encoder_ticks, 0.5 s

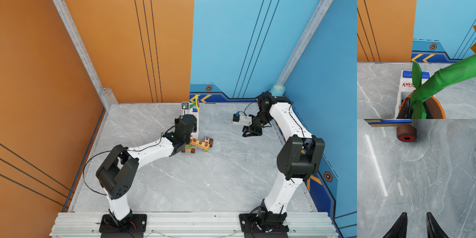R joints -4 109 101 -78 -19 -79, 375 -278 158, 9 31 -95, 97 -25 1, 27. L joints -44 102 70 13 -35 -17, 439 17 228, 96 -13 -26, -11 -99 10, 12. Camera -135 58 871, 65 1 -76, 0 -100 -1
2001,3291,3192,1164,1835,1147,27,1546,3211,2846,2200,1652,1858,12

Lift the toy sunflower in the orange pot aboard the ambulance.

2001,3291,3192,1164,1835,1147,27,1545,3214,2846,2216,1647,1855,0
